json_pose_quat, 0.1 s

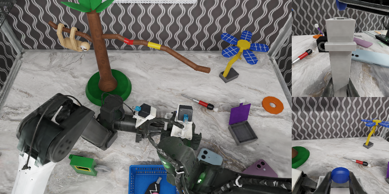R 315 -98 167, 98 -12 -17, -12 -99 1, 29. L 329 -62 59, -12 -99 -7, -99 12 -1, 20. Camera 0 4 714, 57 0 -82, 0 -100 1
{"right": {"position": [0.315, -0.098, 0.167], "rotation": [0.044, 0.765, -0.045, 0.641], "gripper": 0.029}, "left": {"position": [0.329, -0.062, 0.059], "rotation": [0.507, 0.485, -0.550, 0.453], "gripper": 0.020}}

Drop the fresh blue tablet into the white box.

{"right": {"position": [0.316, -0.098, 0.164], "rotation": [0.044, 0.764, -0.046, 0.642], "gripper": 0.000}, "left": {"rotation": [0.507, 0.484, -0.550, 0.454], "gripper": 0.000}}
